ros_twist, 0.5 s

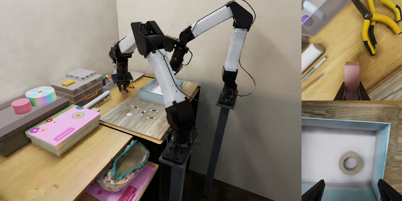R 293 -109 87, 29 6 -95, 22 -98 1, 89. L 478 78 32, 26 -14 -96, -47 -88 0, 22. Camera -251 718 489, 55 -68 -48, -77 -63 0

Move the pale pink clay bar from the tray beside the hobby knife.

right_twist: {linear: {x: 0.014, y: 0.008, z: -0.081}, angular: {x: 0.00, y: 0.00, z: 0.00}}
right_gripper: {position: 0.087}
left_twist: {linear: {x: 0.001, y: 0.000, z: -0.055}, angular: {x: 0.00, y: 0.00, z: 0.00}}
left_gripper: {position: 0.000}
